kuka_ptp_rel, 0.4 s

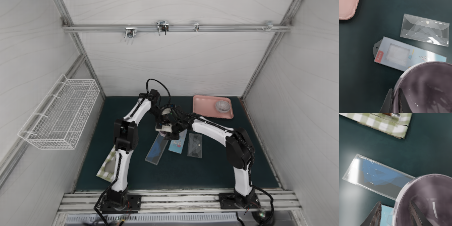R joints 42 116 93 -37 -24 -43, 329 76 118, 6 61 -79, 100 -1 7, 39. L joints -17 134 123 -70 37 68, 435 60 118, -6 -62 -78, -100 0 7, 8. Camera -125 60 886, 63 -1 -77, -1 -100 0

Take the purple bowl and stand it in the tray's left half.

R: PTP_REL {A1 0.07, A2 -0.04, A3 0.06, A4 -0.01, A5 -0.19, A6 -0.04}
R: GRIP(0.0)
L: PTP_REL {A1 -0.30, A2 -0.10, A3 -0.30, A4 0.08, A5 -0.17, A6 -0.04}
L: GRIP(0.0)
